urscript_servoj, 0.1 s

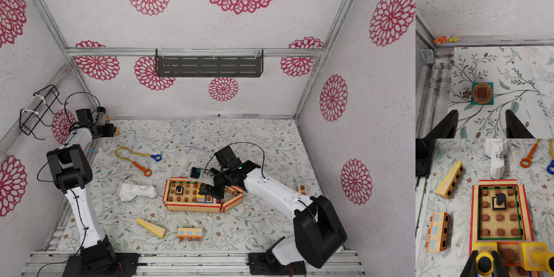R joints 35 84 58 -35 -35 -42, 224 -31 145, 2 70 -71, 100 -5 -3, 17. L joints 19 140 114 -22 15 15, 608 465 72, 71 -3 -70, -4 -100 0, 55. Camera -130 -65 890, 63 1 -77, 0 -100 -1
servoj([0.6060, 1.4609, 1.0072, -0.6035, -0.6056, -0.7252]) # right
rq_move(207) # right
servoj([0.3359, 2.4372, 1.9823, -0.3756, 0.2617, 0.2637]) # left
rq_move(102) # left

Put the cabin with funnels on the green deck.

servoj([0.6094, 1.4530, 0.9984, -0.5989, -0.5963, -0.7168]) # right
rq_move(255) # right
rq_move(101) # left
